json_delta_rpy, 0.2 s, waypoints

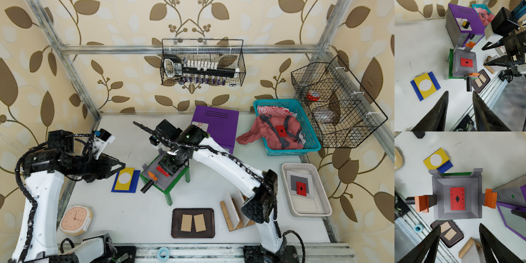R 270 62 228, 22 30 -93, 79 -61 -1, 63. L 242 240 283, 41 -61 -67, -56 -75 34, 40. Camera -123 -40 907, 63 1 -78, 0 -100 -1

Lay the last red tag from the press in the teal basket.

{"right": {"position": {"x": 2.1, "y": 13.2, "z": 3.3}, "rotation": {"roll": 0.6, "pitch": -1.1, "yaw": 0.7}}, "left": {"position": {"x": -0.8, "y": -0.5, "z": 0.5}, "rotation": {"roll": -0.3, "pitch": -0.1, "yaw": -0.6}, "grip": 0.43}}
